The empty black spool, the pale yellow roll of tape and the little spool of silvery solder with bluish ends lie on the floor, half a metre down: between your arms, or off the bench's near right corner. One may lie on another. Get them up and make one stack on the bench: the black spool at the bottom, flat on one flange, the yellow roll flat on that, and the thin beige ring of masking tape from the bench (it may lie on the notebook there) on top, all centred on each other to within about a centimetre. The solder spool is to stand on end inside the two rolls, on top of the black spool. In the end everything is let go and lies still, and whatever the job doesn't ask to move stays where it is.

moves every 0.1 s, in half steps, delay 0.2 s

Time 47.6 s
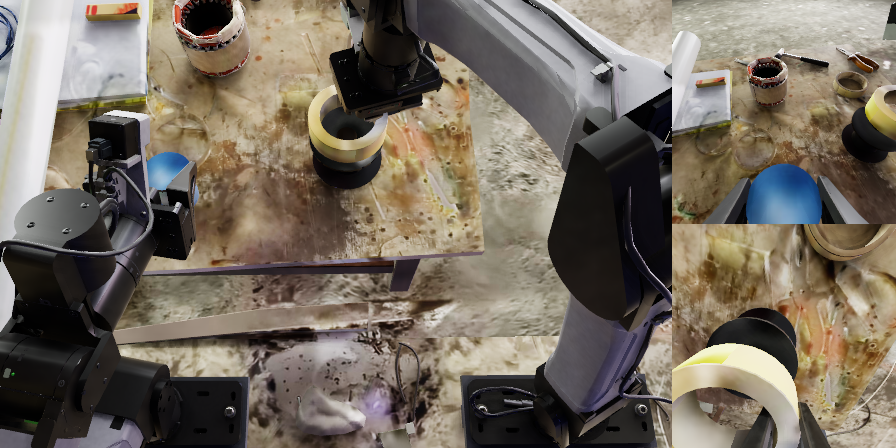C571 R509647332494600505596504529018 L451637311514543589599502484051

R496498513512504495490 L500434519532498493490
R496498513512504495490 L501448517525498495490
R496498511509502497490 L500458513520498496490
R499498510507502498490 L501468511516498497490
R502496507 L500478506511498497490
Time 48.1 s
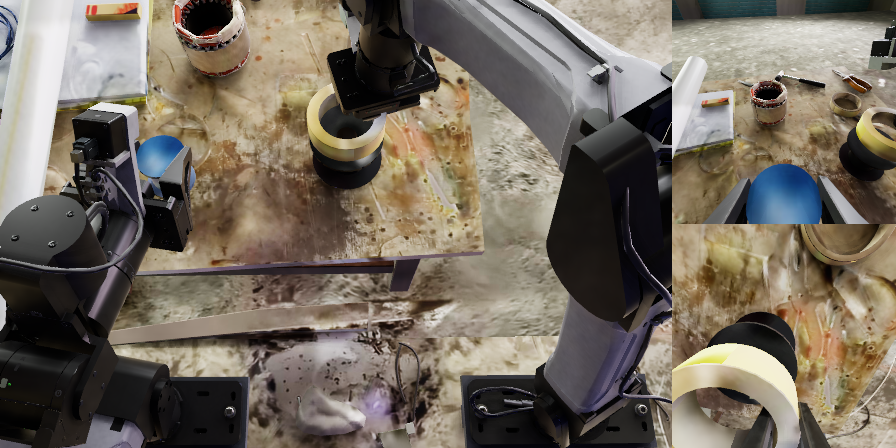C571 R508647333496600508596502528018 L451630313515531594599502484051

R501498503 L499488504
L497496501
hold
hold
L498504499
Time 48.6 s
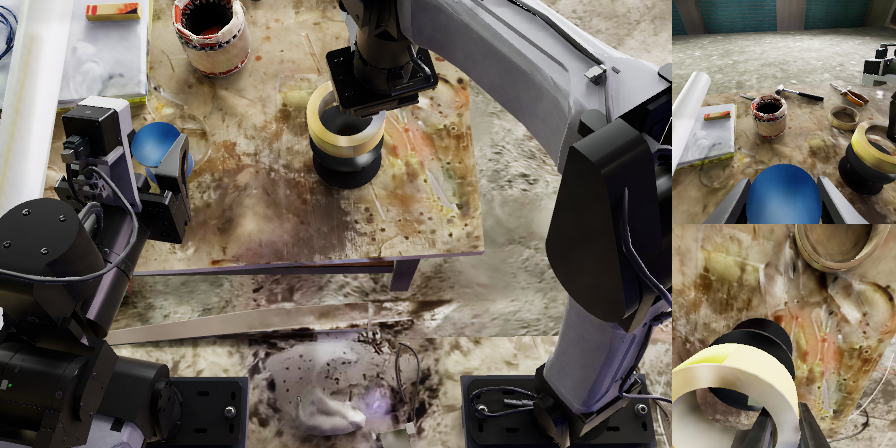C571 R509647334497599510596500528018 L451627314515526595599502484051

R498496499
R498496499
hold
hold
hold
hold
